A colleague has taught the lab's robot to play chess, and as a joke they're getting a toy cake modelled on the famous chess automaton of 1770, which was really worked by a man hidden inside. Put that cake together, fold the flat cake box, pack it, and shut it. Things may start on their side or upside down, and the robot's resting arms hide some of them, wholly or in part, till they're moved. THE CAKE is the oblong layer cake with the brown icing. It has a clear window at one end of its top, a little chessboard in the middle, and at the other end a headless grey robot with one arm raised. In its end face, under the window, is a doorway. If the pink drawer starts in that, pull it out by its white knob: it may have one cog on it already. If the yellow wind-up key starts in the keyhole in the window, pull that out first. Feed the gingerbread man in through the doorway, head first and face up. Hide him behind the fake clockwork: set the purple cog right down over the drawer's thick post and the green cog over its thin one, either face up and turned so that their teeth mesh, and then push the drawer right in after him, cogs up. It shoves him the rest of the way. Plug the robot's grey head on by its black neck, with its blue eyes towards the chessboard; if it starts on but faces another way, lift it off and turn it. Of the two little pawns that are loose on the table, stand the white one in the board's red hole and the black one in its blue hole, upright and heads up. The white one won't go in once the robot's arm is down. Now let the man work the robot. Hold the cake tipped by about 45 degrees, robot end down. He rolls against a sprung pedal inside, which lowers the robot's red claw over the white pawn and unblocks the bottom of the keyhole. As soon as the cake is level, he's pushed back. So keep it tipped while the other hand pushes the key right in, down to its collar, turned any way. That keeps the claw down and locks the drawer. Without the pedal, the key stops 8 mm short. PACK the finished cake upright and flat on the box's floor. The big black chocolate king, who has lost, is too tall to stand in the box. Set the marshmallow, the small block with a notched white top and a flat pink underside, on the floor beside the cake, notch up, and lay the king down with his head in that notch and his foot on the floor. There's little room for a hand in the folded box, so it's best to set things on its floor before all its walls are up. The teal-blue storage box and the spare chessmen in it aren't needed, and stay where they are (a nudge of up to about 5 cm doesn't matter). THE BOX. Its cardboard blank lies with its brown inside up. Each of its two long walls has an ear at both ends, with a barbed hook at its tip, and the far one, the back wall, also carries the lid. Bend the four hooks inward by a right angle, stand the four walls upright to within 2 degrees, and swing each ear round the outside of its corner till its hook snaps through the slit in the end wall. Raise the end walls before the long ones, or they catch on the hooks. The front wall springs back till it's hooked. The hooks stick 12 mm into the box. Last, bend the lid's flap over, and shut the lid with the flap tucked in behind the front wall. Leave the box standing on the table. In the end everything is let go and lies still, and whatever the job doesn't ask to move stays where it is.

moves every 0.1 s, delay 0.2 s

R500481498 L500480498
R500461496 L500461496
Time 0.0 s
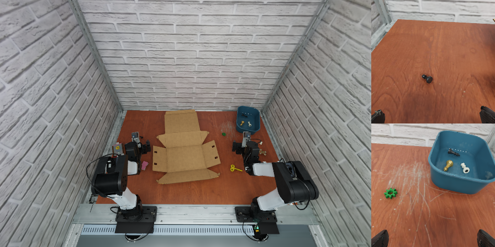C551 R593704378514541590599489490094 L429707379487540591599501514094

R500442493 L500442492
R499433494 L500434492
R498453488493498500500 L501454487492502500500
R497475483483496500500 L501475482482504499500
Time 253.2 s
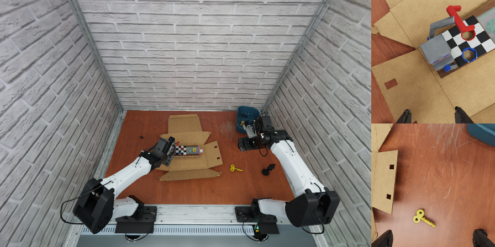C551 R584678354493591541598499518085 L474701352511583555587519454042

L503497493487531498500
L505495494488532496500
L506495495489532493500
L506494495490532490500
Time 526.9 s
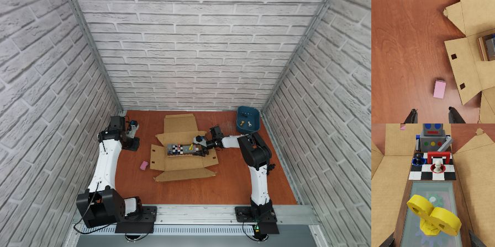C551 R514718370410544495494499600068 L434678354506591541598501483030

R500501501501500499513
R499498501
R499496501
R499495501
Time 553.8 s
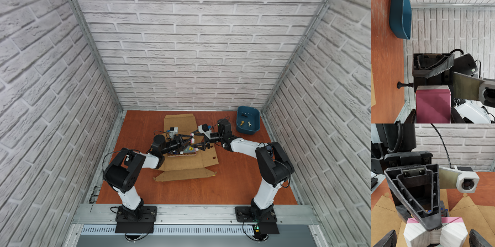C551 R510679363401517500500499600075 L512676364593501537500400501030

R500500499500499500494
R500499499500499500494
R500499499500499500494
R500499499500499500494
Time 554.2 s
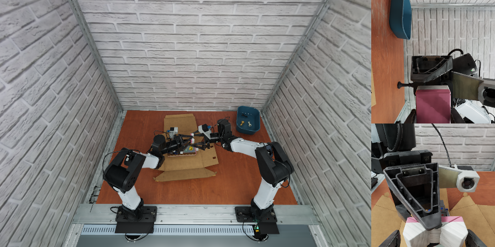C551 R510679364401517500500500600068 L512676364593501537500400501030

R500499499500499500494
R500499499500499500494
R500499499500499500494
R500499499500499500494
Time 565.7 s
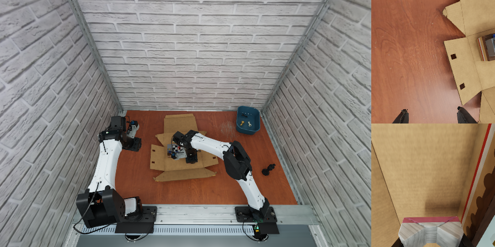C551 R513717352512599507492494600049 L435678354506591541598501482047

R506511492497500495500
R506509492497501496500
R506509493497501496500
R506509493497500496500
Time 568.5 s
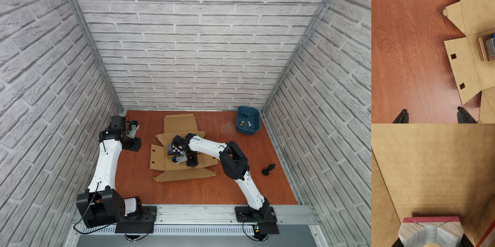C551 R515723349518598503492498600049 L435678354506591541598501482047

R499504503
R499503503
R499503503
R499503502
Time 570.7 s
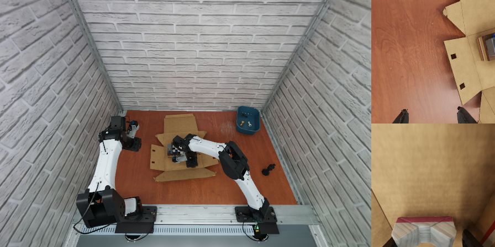C551 R515724350518598506492496600062 L435678354506591541598501482047

R500502498
R500502497
R500502498
R500502498
R500502498
R501503497
R500502497
R500502498
R501502498
R500497496
R501492495
R500482495
R499473494
R499463494
R496456496
R501448497
R506441496
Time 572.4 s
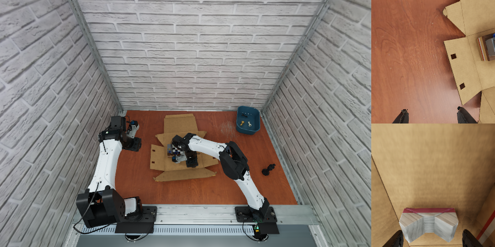C551 R515721349519598505492497600063 L435678354506591541598501482047

R518445495499503500500
R529449494499505500500
R541460493499508498500
R549471493498511496500
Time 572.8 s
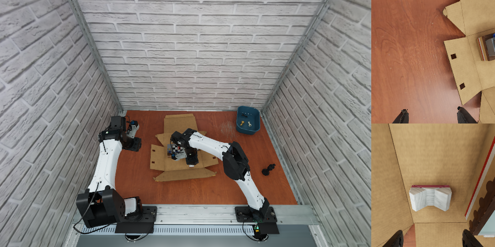C551 R516711349520598504492498600063 L435678354506591541598501482047

R550480494498512495500
R549484495498512495500
R548484495499511496500
R549481495500511496500
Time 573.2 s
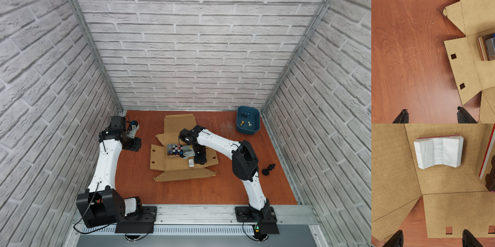C551 R529707347525597498502502600063 L435678354506591541598501482047

R536480497501508497500
R535481498502508497500
R539484497501508496500
R547485494500510495500
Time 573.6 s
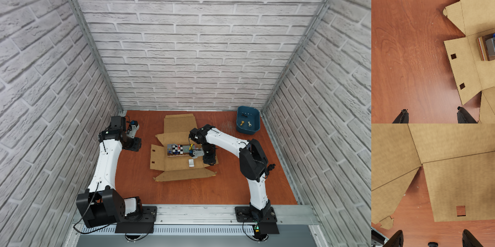C551 R542706345530595492513504599063 L435678354506591541598501482047

R538483498501508497500
R538483499502508496495
R540484497501508495495
R546485494500509494494
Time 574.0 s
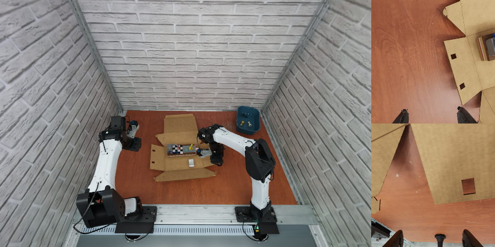C551 R554706344534593487523505597062 L435678354506591541598501482047

R538485495500508496500
R539484495500508495494
R541484494500508495494
R547485492499509494495
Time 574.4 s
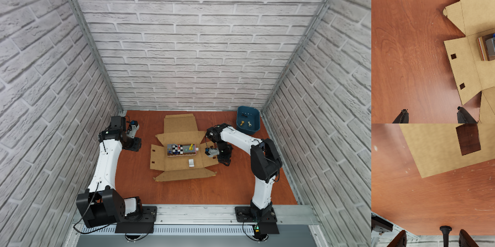C551 R566706343537591482532505594055 L435678354506591541598501482047

R539485493499506495500
R539484494499506494494
R541485493499506494495
R547485491498507493500
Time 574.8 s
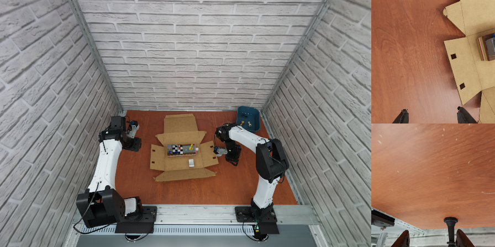C551 R578706342539589477543505590048 L435678354506591541598501482047

R539485492498505495500
R539484493498504494495
R540485492498505494495
R547485490497506493500
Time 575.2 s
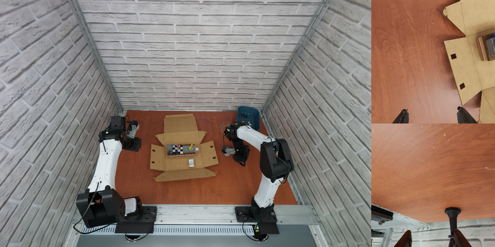C551 R590706341541586471552504585044 L435678354506591541598501482047

R539485491498505495500
R538484492498504494500
R540485492498504494500
R543485492497505494500
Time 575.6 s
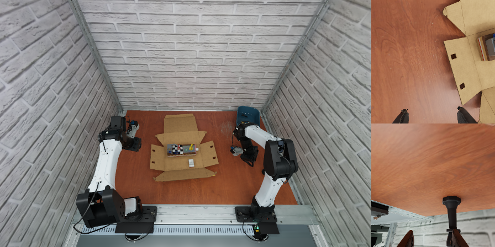C551 R602706340543583465560503580041 L435678354506591541598501482047

R534486493498504495500
R529487494498502495500
R525488496498501496500
R526489496497502496500
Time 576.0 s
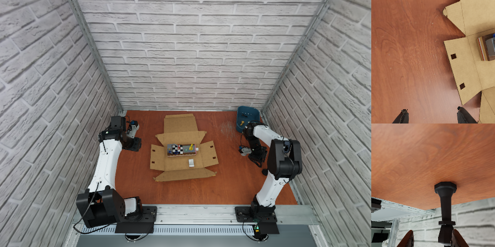C551 R613705338544581460567501575041 L435678354506591541598501482047

R524490496498502496500
R518495499498500497500
R512498500498499498500
R509501500
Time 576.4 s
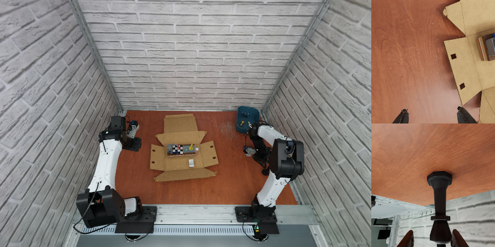C551 R619705336545579457570499572041 L435678354506591541598501482047

R509502499
R509502498
R509502497498499498500
R508502497497499498500
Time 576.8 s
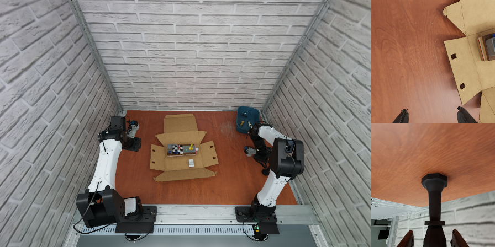C551 R621707337545578458570499572041 L435678354506591541598501482047

R507499497
R506497497
R505495497
R505494496
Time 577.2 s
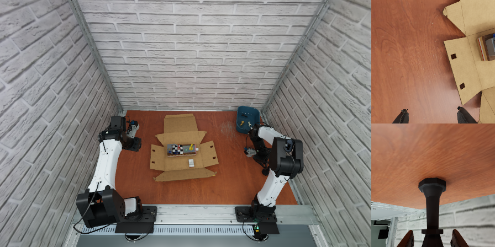C551 R621709337546578457570499572041 L435678354506591541598501482047

R505494496
R505494496
R505494496
R505494496
R505494496
R504494496
R502495497
R501496497
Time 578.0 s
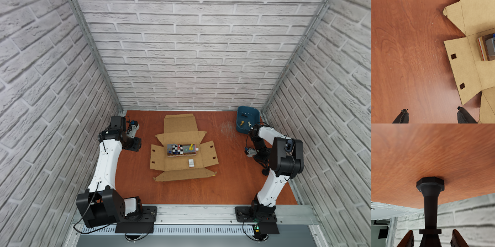C551 R622709337546577457570498572041 L435678354506591541598501482047

R500496498
R500496498
R500496498
R500496498
R500496498
R500497499
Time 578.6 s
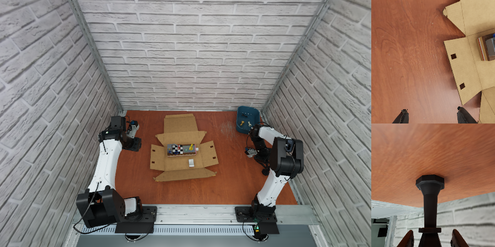C551 R623708337547577456569499572041 L435678354506591541598501482047

R500497500
R500498501
R500498501
R500498501
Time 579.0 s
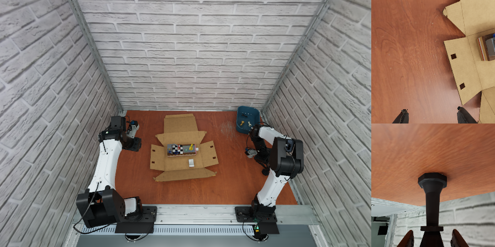C551 R623708336547576455569500572041 L435678354506591541598501482047

R500498502
R500498502
R500498502
R503507499
R508523494
R511531491
R508526494
R504515503504499500500
R502508507504499500500
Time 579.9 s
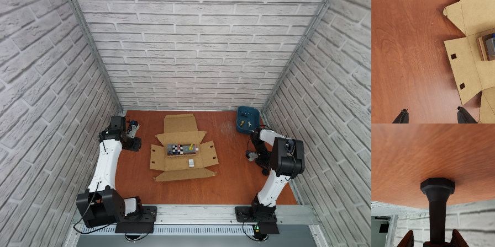C551 R625713332546575453570502572041 L435678354506591541598501482047

R500506505503500500500
R500505503
R500505502
R500504502
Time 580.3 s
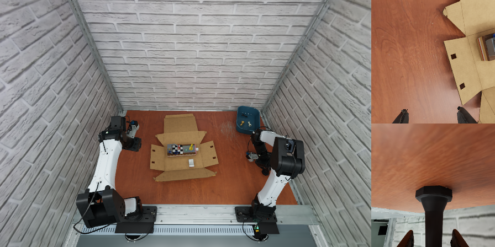C551 R625715333546576455569501572041 L435678354506591541598501482047

R500504502
R500504502
R500504502
R500504502
R500504501
R499503500
R499503499
R499502499
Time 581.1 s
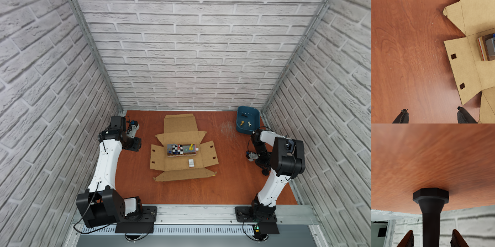C551 R626715334546577456569499572041 L435678354506591541598501482047

R499502499
R499502499
R499502499
R499502499
R499502499
hold
R499501499500500500495
R499500499500500500495
R499500500500500500490
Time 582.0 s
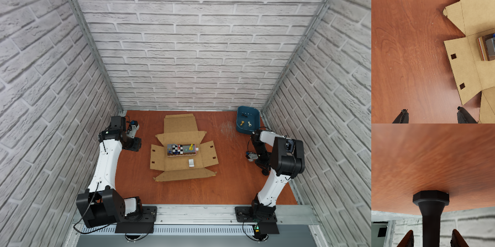C551 R626716334546577456569500572038 L435678354506591541598501482047

R500499501500500500490
R500499501500500500490
R499499501500500500490
R500499501501500500490
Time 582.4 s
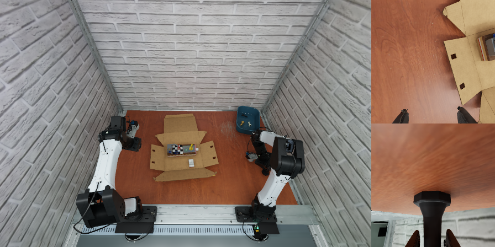C551 R626716333546577456569500572027 L435678354506591541598501482047

R500499501501500500490
R499499501501500500495
R499499501501500500495
R500499501501500500495
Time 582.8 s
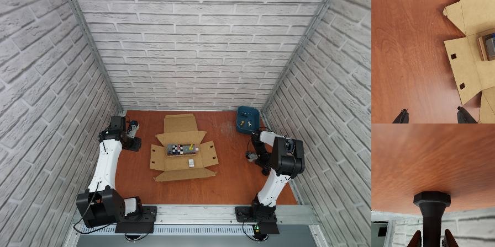C551 R626716333546577455569500572025 L435678354506591541598501482047

R500499501501500500505
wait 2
R499499501501500500516
R499499501501500500515
R499499501500500500510
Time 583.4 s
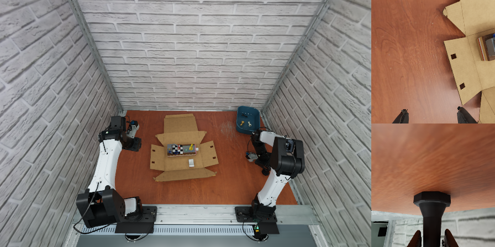C551 R626716333546577456569500572027 L435678354506591541598501482047

hold
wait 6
R499492502
R497485504
R502482515
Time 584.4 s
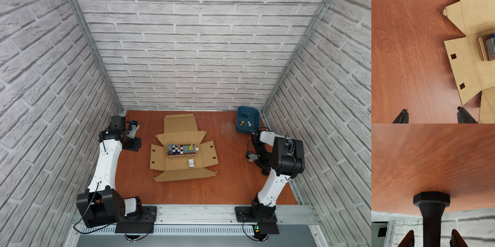C551 R626716333546577456569500572039 L435678354506591541598501482047

R506483524
R506484528
R505485524
R498488505
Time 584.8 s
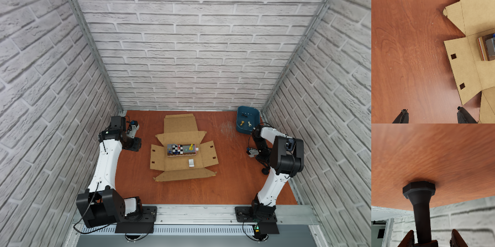C551 R627711342547578458570497572039 L435678354506591541598501482047

R493491490497500501500
R490494481497500501500
R490494481
R490491487
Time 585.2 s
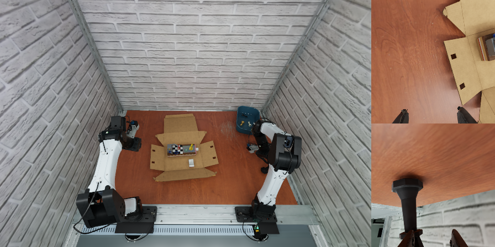C551 R627709343546577455570500572039 L435678354506591541598501482047

R491490490503500499500
R491491491
R492493490
R492493491
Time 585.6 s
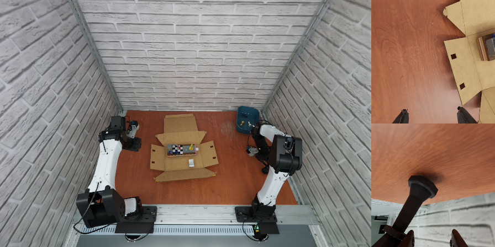C551 R625709339546576454570501572039 L435678354506591541598501482047

R493493492
R495493495
R496494497
R496494498
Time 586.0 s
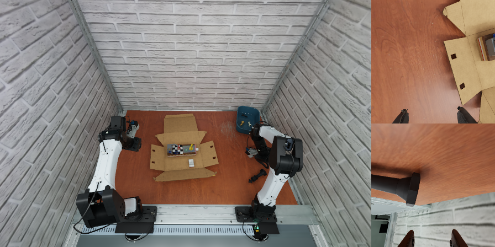C551 R624708337546576454570501572039 L435678354506591541598501482047

R496494498
R497494498
R497494498
R497494498
R497494498
R497494498
R497495498
R498497499
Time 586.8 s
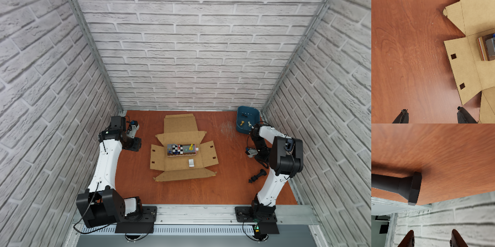C551 R623708337546576454570500572039 L435678354506591541598501482047

hold
hold
hold
R497502497503507500500
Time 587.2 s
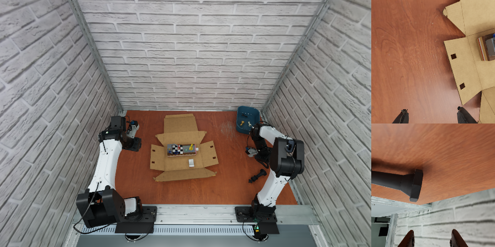C551 R623707337546577456570499572039 L435678354506591541598501482047

R495503495507515500500
R494504494510521500500
R495503494513524499500
R495503494514526499500
R495504495515527499500
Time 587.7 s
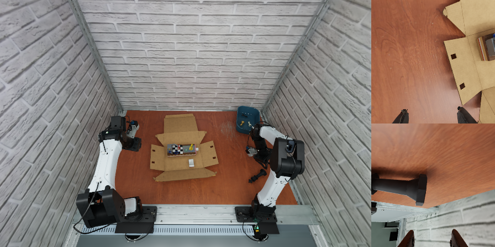C551 R621707335541579455578495563039 L435678354506591541598501482047

R495506497515527499500
R495507499516527499500
R495508500516527498500
R495507501516527498500
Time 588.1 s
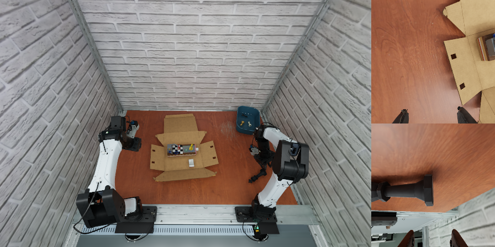C551 R619708332531584455591489541039 L435678354506591541598501482047

R495507502517528498500
R496507503517528498500
R496507504517528498500
R496507505517528498500
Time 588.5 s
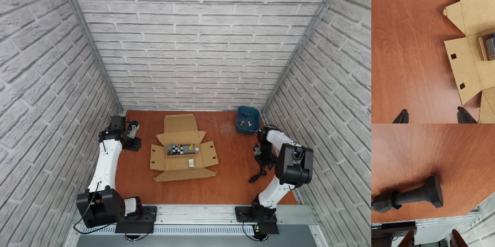C551 R617709330521589459597484515039 L435678354506591541598501482047

R496508505517528498500
R497507505518528498500
R497507506518527498500
R498507507518527498500
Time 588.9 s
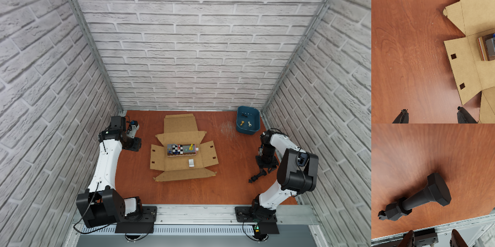C551 R614710328513593466598482487039 L435678354506591541598501482047

R498507508518528498500
R499507509517528498500
R499506509518528497500
R499506510518528497500
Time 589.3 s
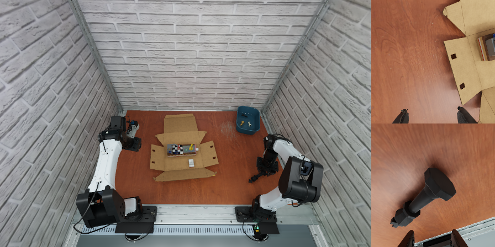C551 R612711325507597476591484461039 L435678354506591541598501482047

R500505509518528497500
R501504511518528497500
R501504511518528497500
R501505511518528498500
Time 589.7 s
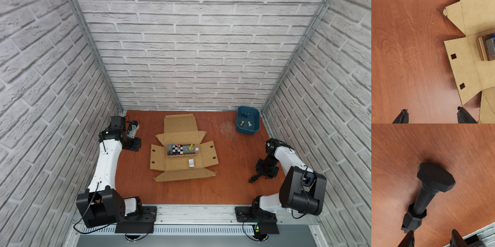C551 R610713324504599488577489438039 L435678354506591541598501482047

R503503512514521498500
R505502514511514498500
R507501515508508498500
R507501513506505498500
